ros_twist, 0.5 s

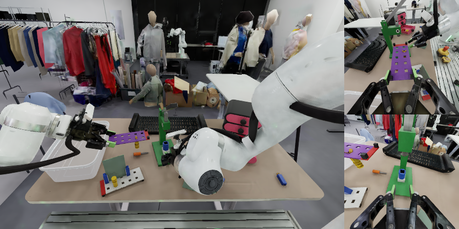R 413 -9 77, 83 27 -49, 36 -93 10, 44. L 408 240 157, 25 -83 -49, -96 -29 0, 71. Camera -118 11 589, 86 -3 -50, -2 -100 2

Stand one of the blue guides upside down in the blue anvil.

right_twist: {linear: {x: -0.057, y: -0.063, z: 0.003}, angular: {x: -0.59, y: 0.20, z: 0.33}}
right_gripper: {position: 0.043}
left_twist: {linear: {x: 0.000, y: 0.000, z: 0.000}, angular: {x: 0.00, y: 0.00, z: 0.00}}
left_gripper: {position: 0.031}
